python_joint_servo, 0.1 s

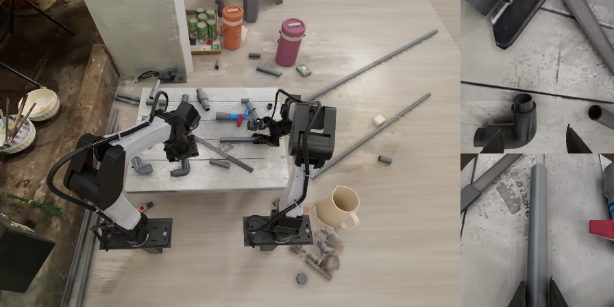R joints -9 114 65 -41 -42 -102, 351 -174 300, 12 66 -74, 99 -1 15, 21. L joints -29 93 59 -50 2 -41, 256 82 340, 9 -9 -99, 21 -97 11, 54. Camera -178 -49 1177, 47 -3 -88, -3 -100 2
right.servo_j([-0.166, 1.991, 1.141, -0.712, -0.731, -1.772])
right.gripper.move(0.021)
left.servo_j([-0.512, 1.615, 1.025, -0.868, 0.042, -0.718])
left.gripper.move(0.054)

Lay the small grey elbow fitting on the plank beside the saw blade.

right.servo_j([-0.166, 1.997, 1.136, -0.715, -0.710, -1.773])
right.gripper.move(0.008)
left.servo_j([-0.510, 1.617, 1.027, -0.875, 0.015, -0.721])
